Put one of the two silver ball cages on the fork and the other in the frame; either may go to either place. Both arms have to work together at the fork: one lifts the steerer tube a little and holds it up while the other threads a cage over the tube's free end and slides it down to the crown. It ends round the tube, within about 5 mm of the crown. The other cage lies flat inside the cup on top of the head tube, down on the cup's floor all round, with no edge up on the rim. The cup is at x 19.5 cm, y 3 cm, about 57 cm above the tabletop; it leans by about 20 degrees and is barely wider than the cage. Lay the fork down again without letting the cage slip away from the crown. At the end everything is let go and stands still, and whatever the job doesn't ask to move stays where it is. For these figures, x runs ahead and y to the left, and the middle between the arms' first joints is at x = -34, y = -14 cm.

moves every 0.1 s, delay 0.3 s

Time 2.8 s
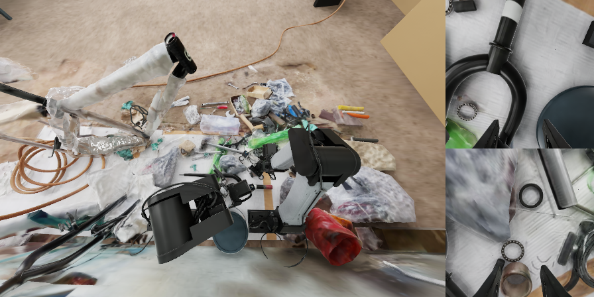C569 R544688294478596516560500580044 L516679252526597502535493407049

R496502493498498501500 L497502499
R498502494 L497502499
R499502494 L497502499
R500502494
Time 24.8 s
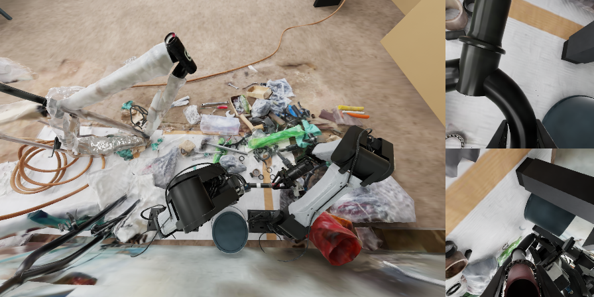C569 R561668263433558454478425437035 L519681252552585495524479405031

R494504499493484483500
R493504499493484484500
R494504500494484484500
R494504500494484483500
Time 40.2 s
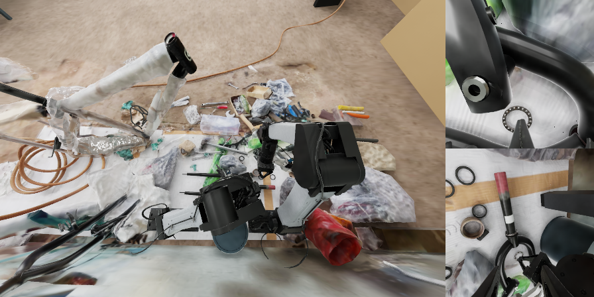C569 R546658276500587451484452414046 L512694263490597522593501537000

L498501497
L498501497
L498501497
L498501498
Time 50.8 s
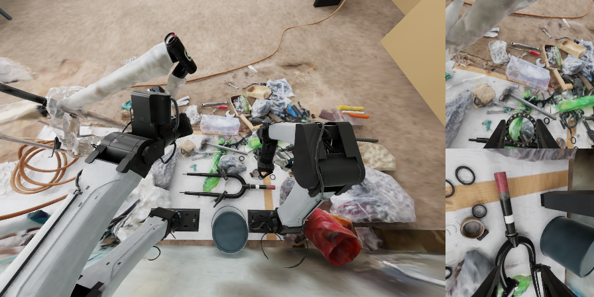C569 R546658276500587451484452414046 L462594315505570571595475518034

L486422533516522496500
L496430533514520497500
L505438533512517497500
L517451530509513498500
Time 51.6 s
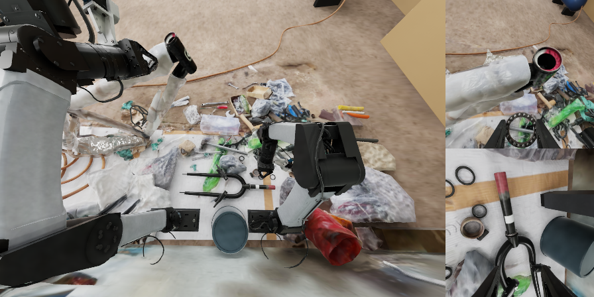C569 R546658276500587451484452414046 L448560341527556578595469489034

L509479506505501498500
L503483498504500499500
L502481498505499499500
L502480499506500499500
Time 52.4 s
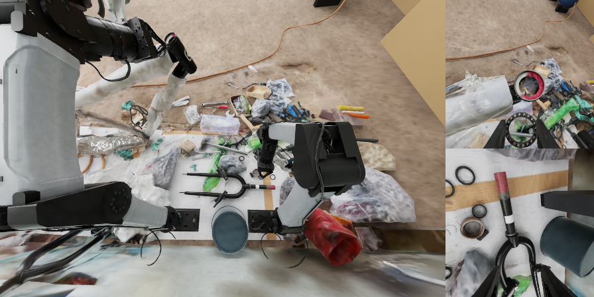C569 R546658276500587451484452414046 L454556349531556576594468485034

L502488499504501500500
L502490498503501500500
L502494498
L502497498
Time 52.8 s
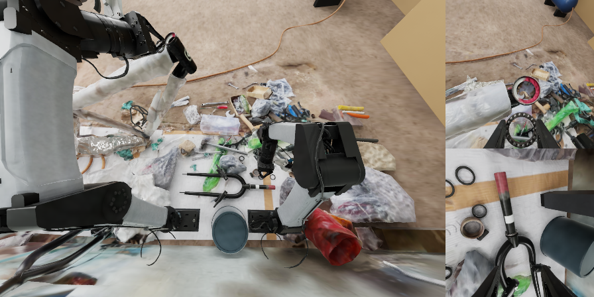C569 R546658276500587451484452414046 L454553349531554578594468484034

L501498498
hold
hold
hold
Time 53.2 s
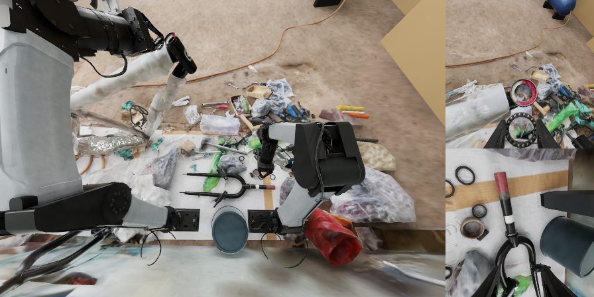C569 R546658276500587451484452414046 L454551349531552579594469483034

hold
hold
L502499511
L504497520
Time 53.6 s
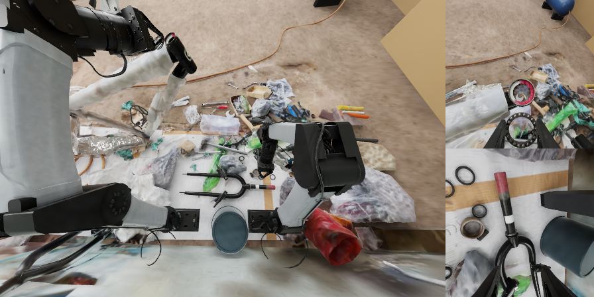C569 R546658276500587451484452414046 L455551349532552579593469483034

L504500523
L504518525494499500500
L502530524490498500500
L501529523491498500500
L500526518492497500500
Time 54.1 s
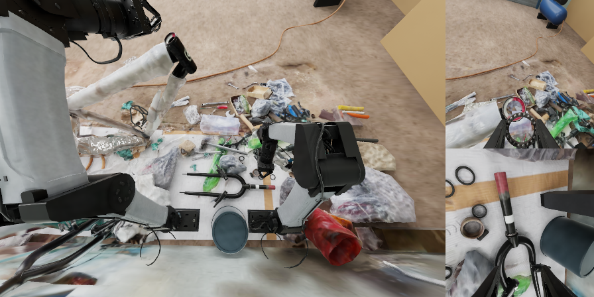C569 R546658276500587451484452414046 L456543352533545583593471479034

L499527513492497500500
L499527511493497500500
L499527512493498501500
L499529512493498501500
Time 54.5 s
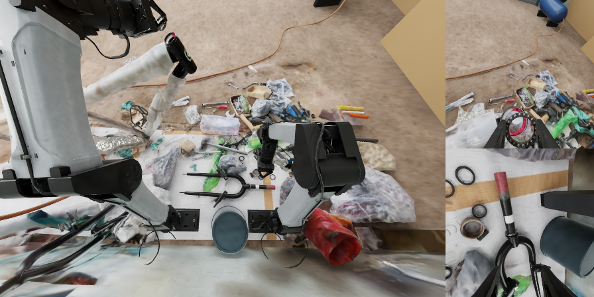C569 R546658276500587451484452414046 L458545357534547582593470479034

L499529512494498501500
L499530512494497501500
L498529511494497501500
L498519508497497501500
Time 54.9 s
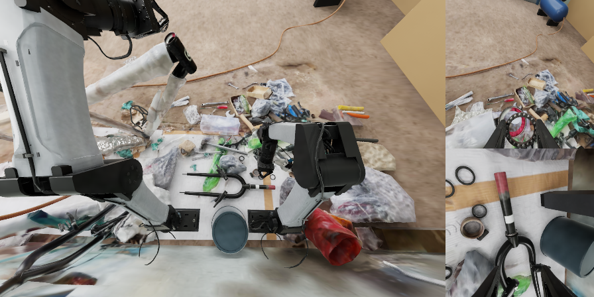C569 R546658276500587451484452414046 L459546358534548581593469479034

L497512507498497501500
L497511505498498501500
L497508504
L497508504
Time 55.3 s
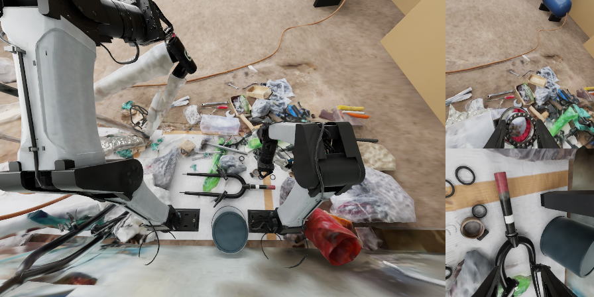C569 R546658276500587451484452414046 L459551360534551579593468481034

L497508504
L497508504
L497508503
L498508503
L499507503
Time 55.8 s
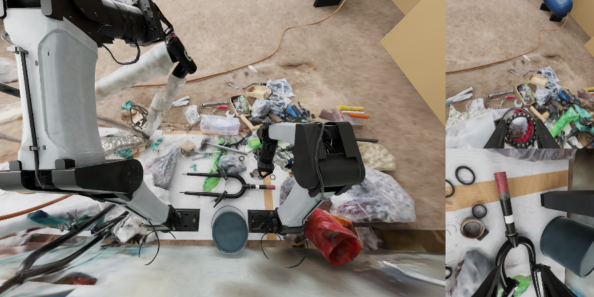C569 R546658276500587451484452414046 L459552360533551580593469481034

L499506502
L500505502
L500505502
L500505502
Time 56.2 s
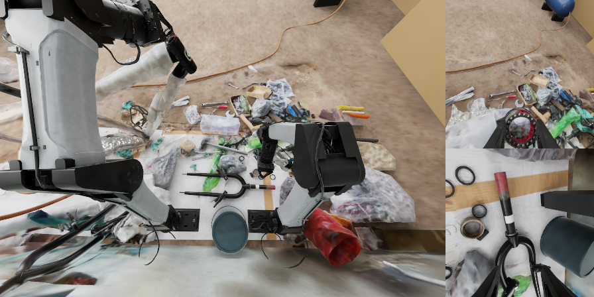C569 R546658276500587451484452414046 L458552360532551580594469482034

L500505502
L500504501
hold
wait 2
L500500499500500500516
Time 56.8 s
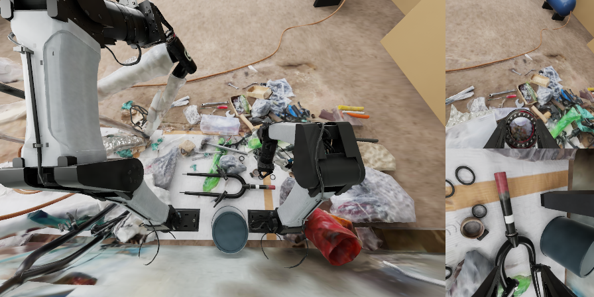C569 R546658276500587451484452414046 L458553361532552579594469483034

L500500499500500500516
L500499499500500500510
L500497499
L500497499
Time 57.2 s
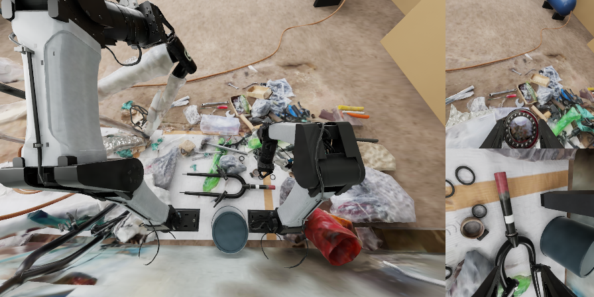C569 R546658276500587451484452414046 L458554361532552579594469483045

L500497499
L500497499
L500497499
L498492497
L496487495
L493485485
L492491477
L489500465
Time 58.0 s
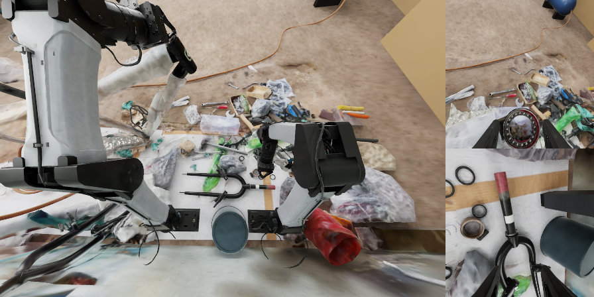C569 R546658276500587451484452414046 L458553360532552579594469483049

L490496455
L494489457502502500500
L497484466506503500500
L500486482506503500500
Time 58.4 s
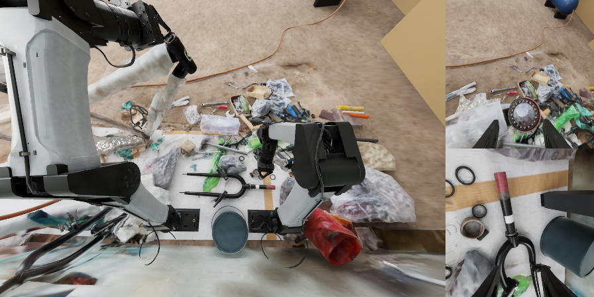C569 R546658276500587451484452414046 L456553355531555578594468486049

L500493493504503500500
L501496499503502501500
L501497499502502501500
L500497498
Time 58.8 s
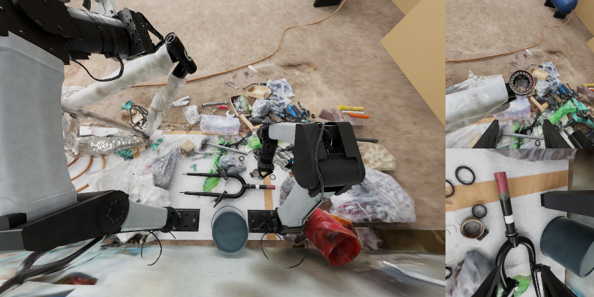C569 R546658276500587451484452414046 L454551345531554579593468485049

L500497498
L500498498
L500498498
L501497498
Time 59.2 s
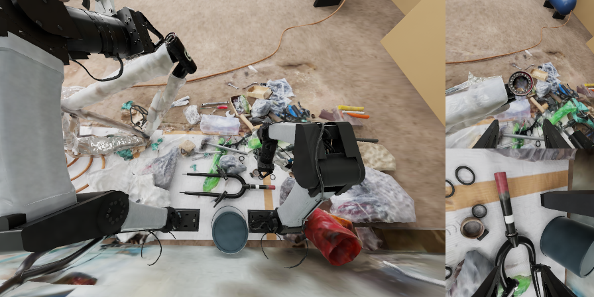C569 R546658276500587451484452414046 L454550345531553579593468484049

L501495498
L500495498
L500496498
L500497499
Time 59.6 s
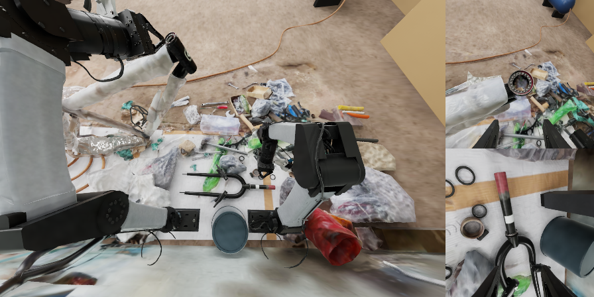C569 R546658276500587451484452414046 L454551345532553578593469483049

hold
hold
hold
hold
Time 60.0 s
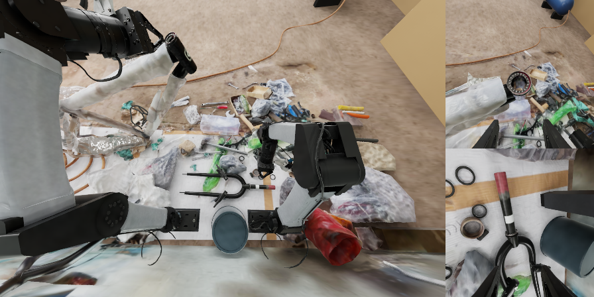C569 R546658276500587451484452414046 L454550344532552579593469483049

hold
hold
hold
hold
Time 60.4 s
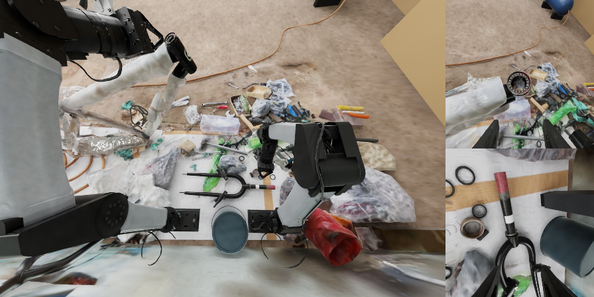C569 R546658276500587451484452414046 L454550344532552579593469483049

hold
hold
hold
hold
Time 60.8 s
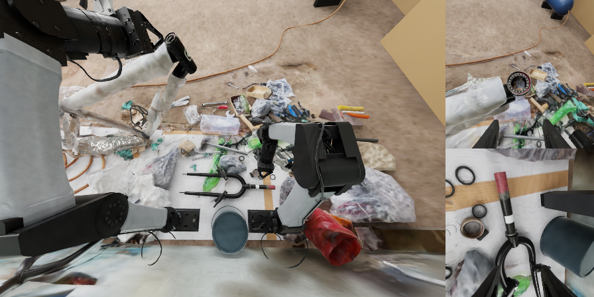C569 R546658276500587451484452414046 L454550344532552579593469483049

hold
hold
hold
hold
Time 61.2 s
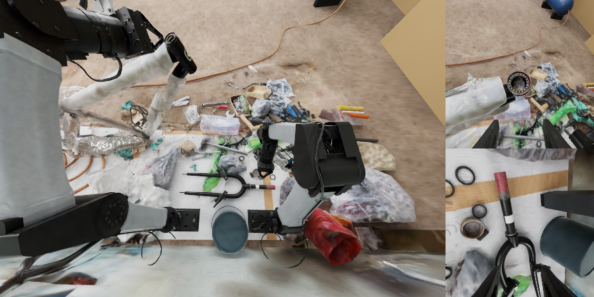C569 R546658276500587451484452414046 L454550344532552579593469483049

done
